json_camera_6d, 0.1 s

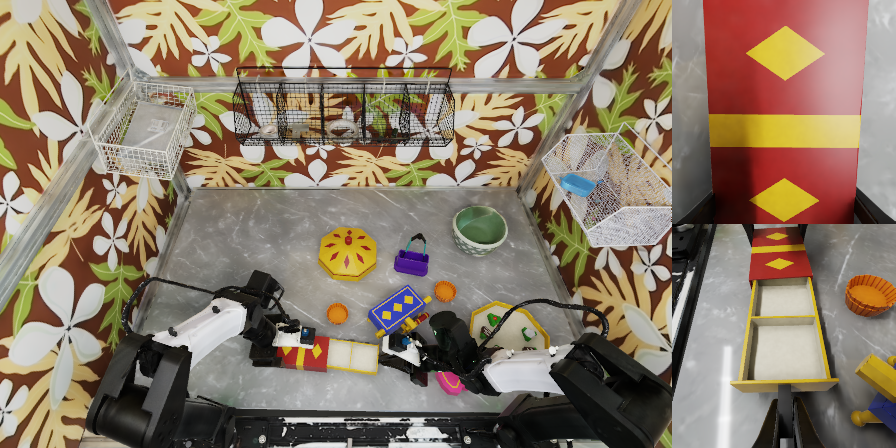R 118 320 837, -83 24 50, 15 -77 62, 8. L -126 303 862, 34 61 72, -10 78 -62, 73. Camera 888, 0 -63 -78
{"right": {"position": [0.118, 0.320, 0.837], "rotation": [-0.539, -0.586, -0.605, 0.149, -0.773, 0.617], "gripper": 0.008}, "left": {"position": [-0.126, 0.303, 0.862], "rotation": [0.935, -0.140, -0.327, -0.098, 0.782, -0.615], "gripper": 0.073}}

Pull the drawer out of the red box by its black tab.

{"right": {"position": [0.130, 0.340, 0.840], "rotation": [-0.556, -0.594, -0.582, 0.123, -0.751, 0.649], "gripper": 0.004}, "left": {"position": [-0.135, 0.309, 0.857], "rotation": [0.935, -0.124, -0.332, -0.124, 0.764, -0.633], "gripper": 0.069}}
